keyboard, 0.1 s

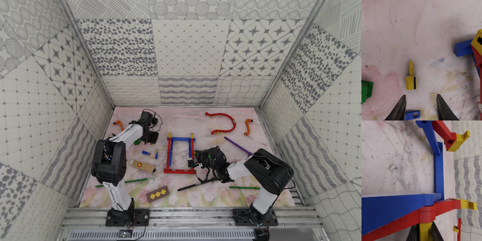R 100 843 442, -54 50 68, -2 -82 58, 18. L -169 812 516, 13 94 30, 95 -4 -30, 41. Camera 881, 0 77 64, 100 0 0

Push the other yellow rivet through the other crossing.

R> x18
